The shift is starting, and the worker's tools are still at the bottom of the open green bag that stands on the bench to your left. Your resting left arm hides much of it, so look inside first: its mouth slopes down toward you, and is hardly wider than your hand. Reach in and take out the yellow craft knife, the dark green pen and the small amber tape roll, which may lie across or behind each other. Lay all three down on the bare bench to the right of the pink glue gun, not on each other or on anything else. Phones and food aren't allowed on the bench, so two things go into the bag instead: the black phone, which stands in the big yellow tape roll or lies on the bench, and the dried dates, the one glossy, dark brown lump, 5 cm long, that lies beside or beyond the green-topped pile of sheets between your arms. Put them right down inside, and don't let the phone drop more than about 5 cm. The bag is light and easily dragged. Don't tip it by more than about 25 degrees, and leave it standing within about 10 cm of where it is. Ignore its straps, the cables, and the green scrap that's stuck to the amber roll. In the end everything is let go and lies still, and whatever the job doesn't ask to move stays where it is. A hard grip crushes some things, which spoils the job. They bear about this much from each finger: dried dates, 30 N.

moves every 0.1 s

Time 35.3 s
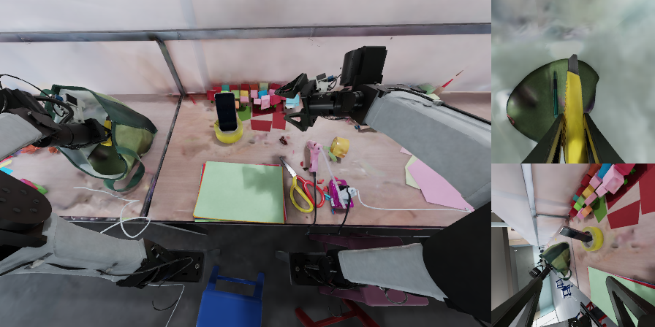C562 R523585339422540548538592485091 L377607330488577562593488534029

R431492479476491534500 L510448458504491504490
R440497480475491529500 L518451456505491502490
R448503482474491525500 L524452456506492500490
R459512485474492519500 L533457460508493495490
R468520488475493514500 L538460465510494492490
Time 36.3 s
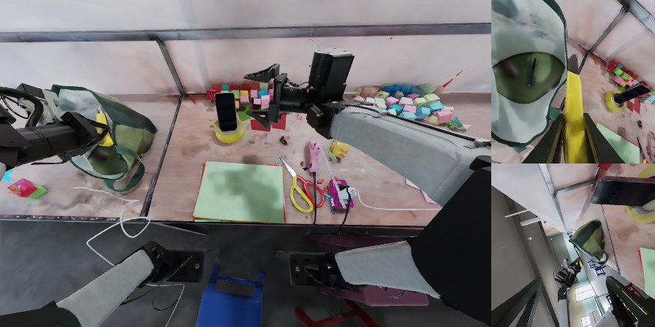C562 R499575335407513535503595470092 L407583314498566575582459539029

R492525494491497500500 L569488514512501470490
R492526494491497500500 L572490514510502467490
R492525494492497500500 L574492512507502465490
R492525494492497500500 L576493507504502463490
R492525494492497500500 L577493503502502462490
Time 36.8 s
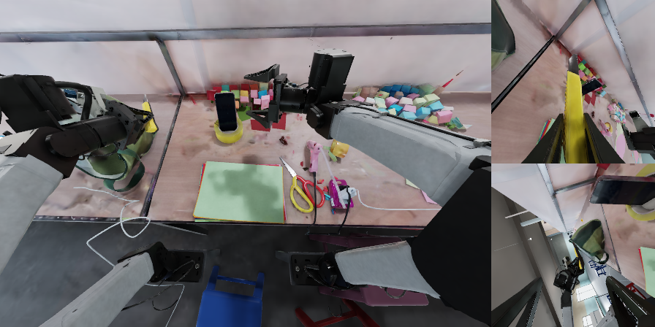C562 R499575335407513534502595469092 L436581323527553581562427528029

R493525494492497499500 L576492497499503461490
R493525494493497499500 L575491492497503461490
R492524494493497499500 L572490488494503462490
R492524494493497500500 L569490485492503462490
R492524495493497500500 L561492485491502465490
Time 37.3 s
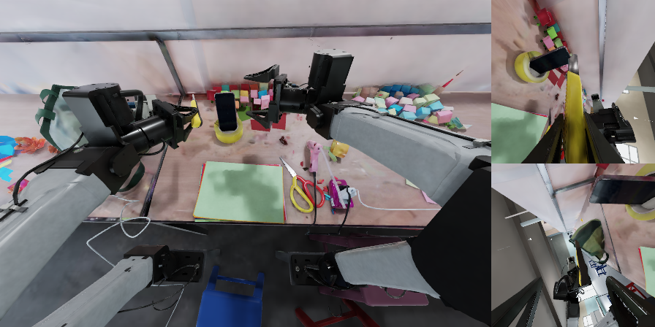C562 R499575335407514534502595468092 L466579323553538576530408525029

R493524495493497499500 L555495485489501467490
R493524494493497499500 L545495486489500471490
R493524495493497499500 L537496488489499475490
R493524495493497500500 L526499491490499480490
R493524495493497500500 L518501493492498485490
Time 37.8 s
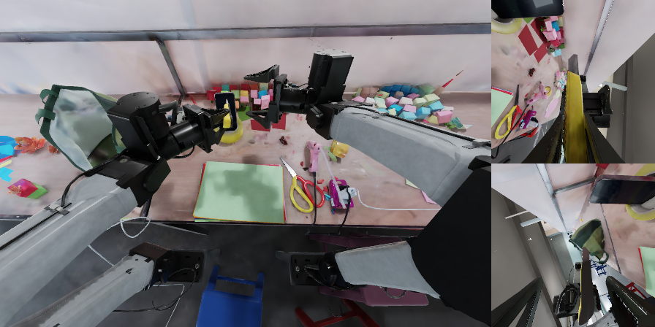C562 R499575335407514534502595469092 L489576319570522568496406535029

R493524495493497499500 L507501496494497491490
R493524494493497499500 L500501497497497495490
R493524495493497499500 L495500498499497497490
R493524495493497500500 L495499497
R493524495493497499500 L496499497
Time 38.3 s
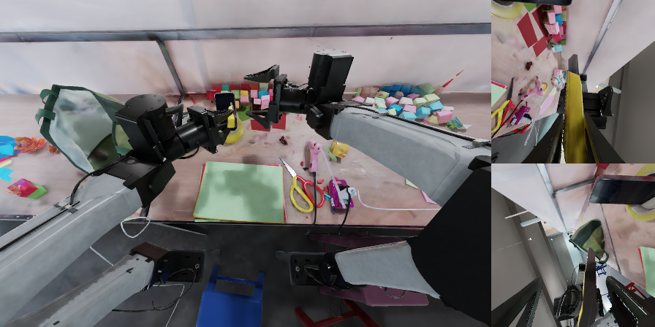C562 R499576335407514534502595468092 L491576319571522567490409540029

R493524495493497499500 L495500497
R493524495493497499500 L495499497
R492523495493497500500 L495499497
R493523495493497500500 L495499497502498500490
R493523495493497499500 L495499497502498500490
R493524495493497499500 L495499497502498501490
R493524495493497500500 L495499497502498501490
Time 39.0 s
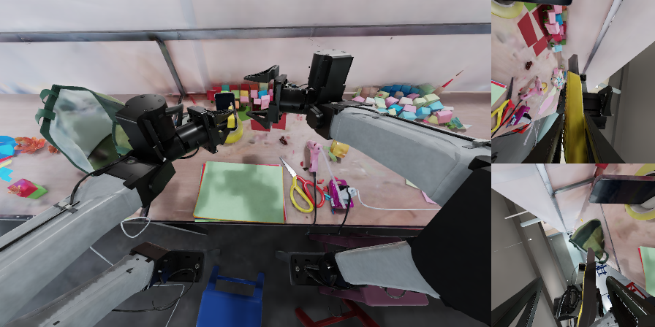C562 R499576335407514534502595468092 L491576319571522567490409540029

R492523495493497500500 L495499497502498500490
R493523495493497500500 L496499497
R493524495493497499500 L496499497
R493524494493497499500 L496499497
R493524495493497499500 L496499496
R493524495493497499500 L496499496
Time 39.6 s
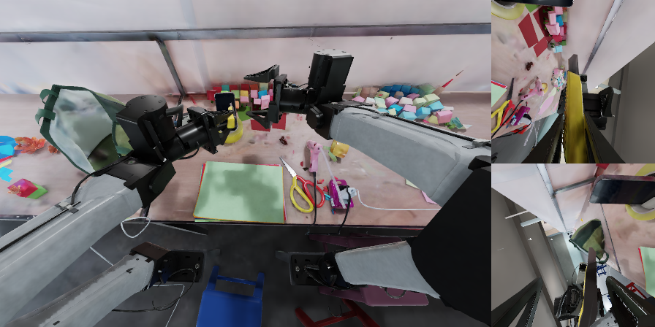C562 R499576335407514534502595468092 L491577319570522568490409540029

R493523495493497499500 L496498497
R493523495493497500500 L497496497
R492523495493497500500 L497496497
R492523495493497500500 L497496497
R493524495493497499500 L497496497
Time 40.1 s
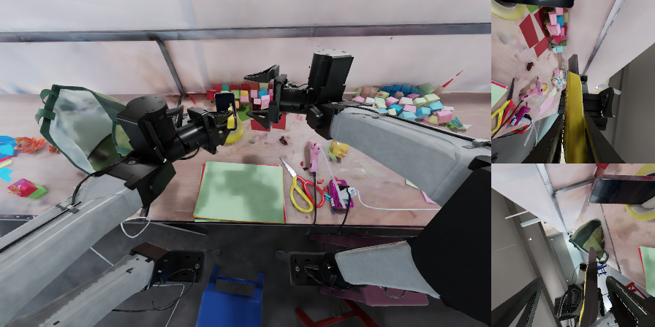C562 R499576335407514534502595468092 L491577319570522568490409540029

R493524495493497499500 L497496497
R493523495493497499500 L497496497
R493523495493497499500 L498495497
R493523495494497500500 L498496498
R492522495494497500500 L498498499
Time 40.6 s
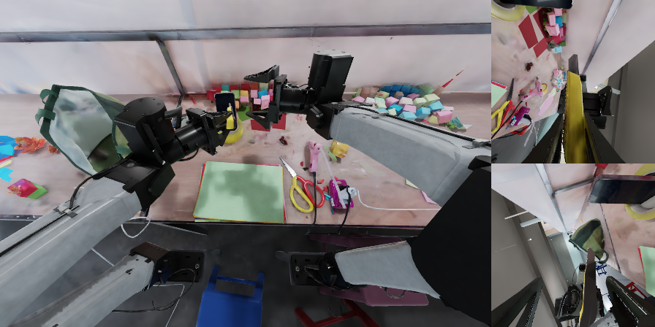C562 R499576335407514534502595468092 L490577318570521568489409539029

R493523495494497500500 L499498499
R493524494493497499500 L499498499
R493524495493497499500 L499498499
R490528492493497499500 L500500501500500500490
R487532490493497499500 L502503502499500500490
R483537487493497498500 L502503502
R481539487493497497500 L501503502
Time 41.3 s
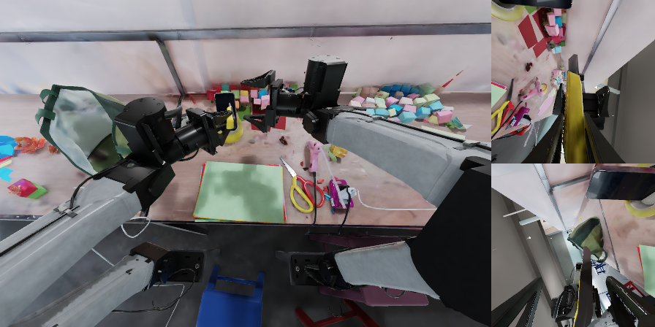C562 R497578332406514532503595468092 L490577318570521569489409539029

R480538487494498497500 L501504502
R481536489495499497500 L501504501
R485534491494499497500 L501504502
R487531493494500497500 L501504502
R488529494494500497500 L501504501
